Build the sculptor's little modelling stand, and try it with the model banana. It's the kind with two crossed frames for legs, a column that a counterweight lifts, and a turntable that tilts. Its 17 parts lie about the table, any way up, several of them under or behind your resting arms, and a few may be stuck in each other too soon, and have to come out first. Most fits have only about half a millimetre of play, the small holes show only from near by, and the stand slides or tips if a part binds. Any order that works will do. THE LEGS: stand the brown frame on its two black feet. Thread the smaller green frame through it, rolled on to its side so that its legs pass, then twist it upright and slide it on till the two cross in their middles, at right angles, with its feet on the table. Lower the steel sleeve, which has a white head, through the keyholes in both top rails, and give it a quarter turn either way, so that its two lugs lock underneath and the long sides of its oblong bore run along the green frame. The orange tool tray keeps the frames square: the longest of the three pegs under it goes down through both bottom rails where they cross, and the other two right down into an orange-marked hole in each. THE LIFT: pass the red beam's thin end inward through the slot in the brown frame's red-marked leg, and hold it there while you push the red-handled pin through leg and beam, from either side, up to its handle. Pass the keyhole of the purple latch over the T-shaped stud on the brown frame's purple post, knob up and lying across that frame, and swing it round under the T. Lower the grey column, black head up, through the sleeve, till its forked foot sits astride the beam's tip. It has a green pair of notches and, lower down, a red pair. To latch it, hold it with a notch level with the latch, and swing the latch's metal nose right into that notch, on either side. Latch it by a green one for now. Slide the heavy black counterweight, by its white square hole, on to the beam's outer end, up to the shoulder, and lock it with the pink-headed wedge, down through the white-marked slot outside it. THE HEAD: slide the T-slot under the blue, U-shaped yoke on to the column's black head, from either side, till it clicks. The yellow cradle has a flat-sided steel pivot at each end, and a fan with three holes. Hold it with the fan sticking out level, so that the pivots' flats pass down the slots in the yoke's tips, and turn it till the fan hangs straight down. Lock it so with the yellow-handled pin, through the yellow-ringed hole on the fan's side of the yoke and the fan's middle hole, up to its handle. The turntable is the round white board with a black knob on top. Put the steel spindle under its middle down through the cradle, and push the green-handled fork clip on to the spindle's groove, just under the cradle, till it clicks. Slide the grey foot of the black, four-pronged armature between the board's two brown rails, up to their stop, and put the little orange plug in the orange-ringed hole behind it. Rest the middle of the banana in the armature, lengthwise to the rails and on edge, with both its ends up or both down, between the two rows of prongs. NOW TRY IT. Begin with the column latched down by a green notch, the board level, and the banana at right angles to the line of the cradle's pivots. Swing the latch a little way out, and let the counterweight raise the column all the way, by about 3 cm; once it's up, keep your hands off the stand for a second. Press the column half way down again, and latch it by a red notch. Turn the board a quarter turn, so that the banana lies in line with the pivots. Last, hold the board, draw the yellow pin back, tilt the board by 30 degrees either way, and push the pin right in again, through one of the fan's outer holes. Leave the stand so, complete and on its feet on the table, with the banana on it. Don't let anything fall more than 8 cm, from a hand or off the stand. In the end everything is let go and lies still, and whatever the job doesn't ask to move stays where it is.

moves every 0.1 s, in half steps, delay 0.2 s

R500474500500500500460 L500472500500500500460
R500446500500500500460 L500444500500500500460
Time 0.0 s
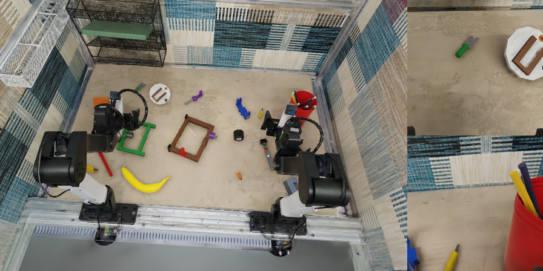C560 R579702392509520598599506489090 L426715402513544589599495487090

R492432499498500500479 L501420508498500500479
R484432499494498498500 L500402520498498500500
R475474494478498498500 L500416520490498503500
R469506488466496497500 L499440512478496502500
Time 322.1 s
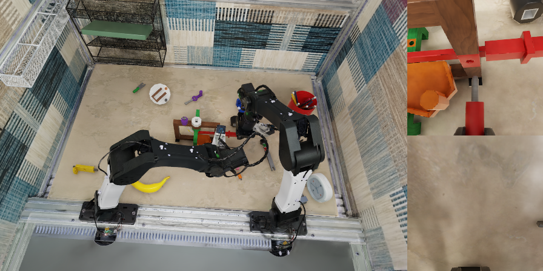C560 R542724377485599500493499400014 L517720360504570572599505489013

L498500500496496496490
hold
hold
hold
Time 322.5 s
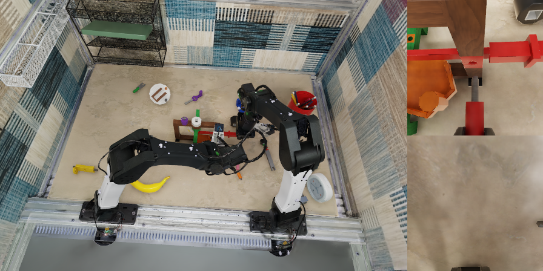C560 R542724377485599500493499400014 L517721360505572570600501492013

hold
hold
hold
hold
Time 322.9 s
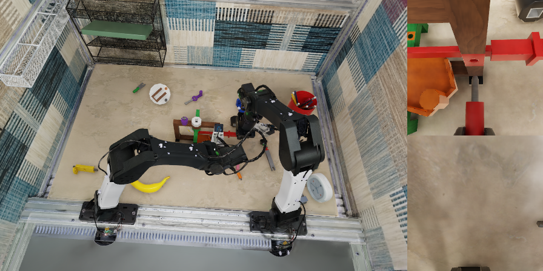C560 R542724377485599500493499400014 L517721360504572569600501492013

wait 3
R498498498
R498498498504502500490
hold
hold
R500498494
R499498492
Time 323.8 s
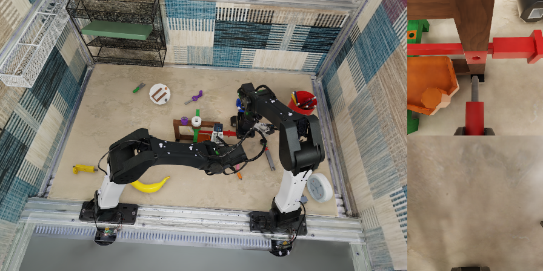C560 R542724378485599501493500400014 L517721360504572569600501493013

R499498492
R499498492
R499498492
R500498494
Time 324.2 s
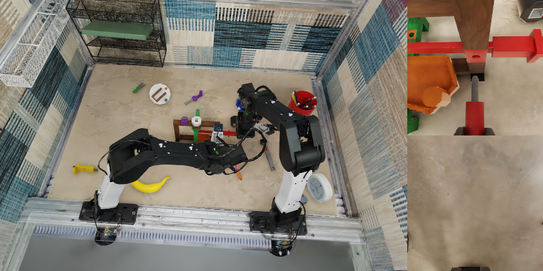C560 R542724378485599502492501400014 L517721360504572569600501493013

R498498494
R498498494
R498498496
R498498496
R498498496
R498498496
R498498496
R498498496
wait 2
L502498506500498498490
L503498512500496498490
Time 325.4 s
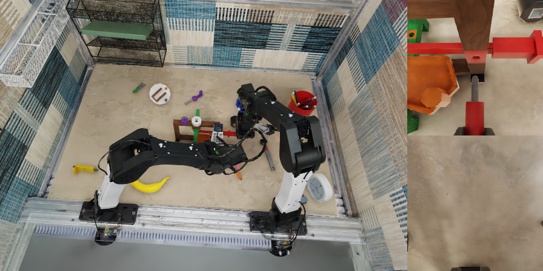C560 R542724377486599503491502400014 L517721360504572569600501493013

L503498512
L501502512
L499510512498496502490
L499512508
L498514504
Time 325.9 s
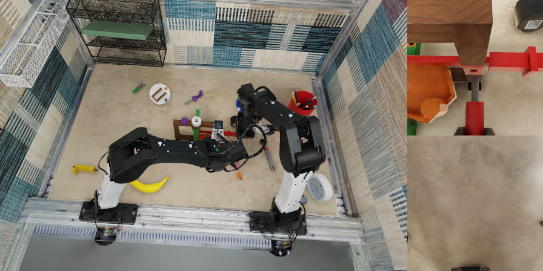C560 R542723377486599503491501400014 L517719362505572570600499495013

L496522498
L496524498
L496522498
L498520498
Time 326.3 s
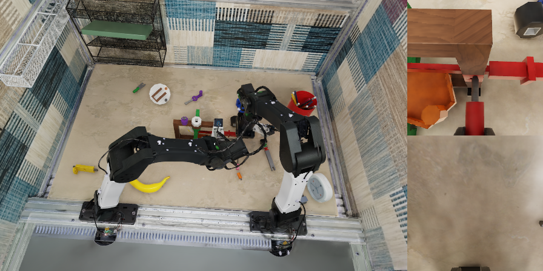C560 R542723377486599502491501400014 L518718364505571570600498495013

L498512498
hold
hold
hold
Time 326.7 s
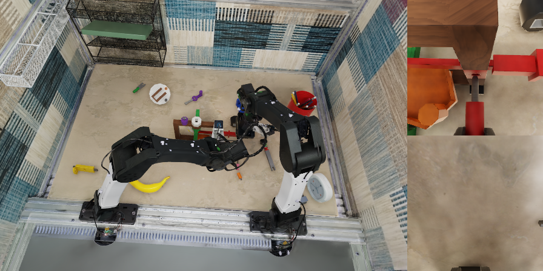C560 R542723377485599502492501400014 L517721363503572569600500496013

L500498498502502500490
hold
L500498504
L501500510
L499500510
L499500514
L499502516
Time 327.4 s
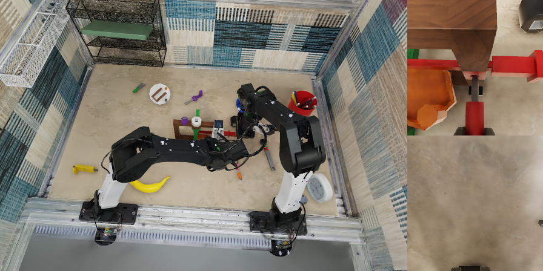C560 R542723377485599502492501400014 L517721364503572569600500496013

L499502514
L501502514
L501502510
L501502508
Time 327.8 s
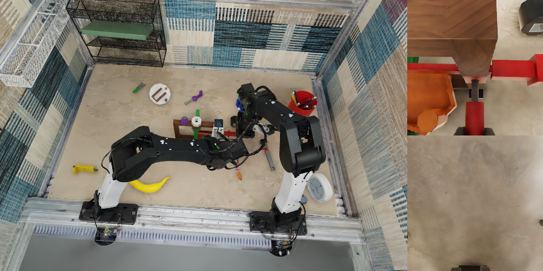C560 R542723377485599502492501400014 L517721365503572569600500495013

L500502504
L500502504
L500502504
L500502504
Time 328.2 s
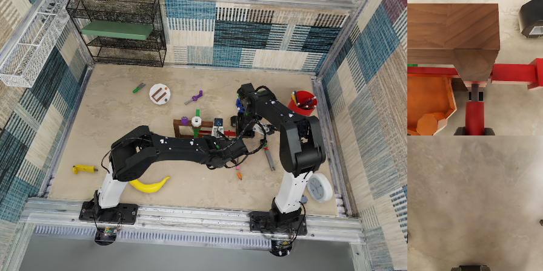C560 R542723377485599503492501400014 L517721365503572569600500495013

L500502504
L500502504
hold
hold
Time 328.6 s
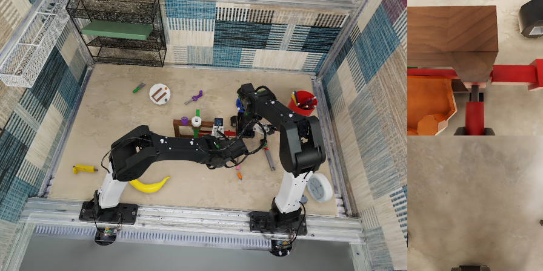C560 R542723377485599503492501400014 L517720366504572569600500495013

hold
L500502506
L501502510
L501502514
L501502518
R500502496 L502502520
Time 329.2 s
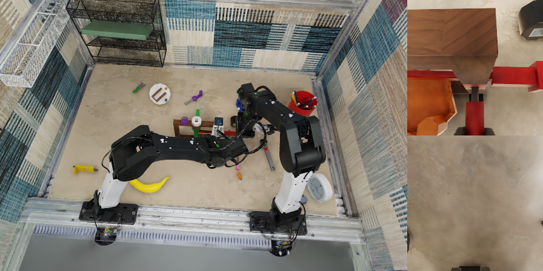C560 R542723378486599503492502400014 L517721367504572570600500495013

R500502494 L502502524500500498490
R499502492 L502502520504502496490
R499502490 L501502518506502496490
R499502488 L501502516502504496490
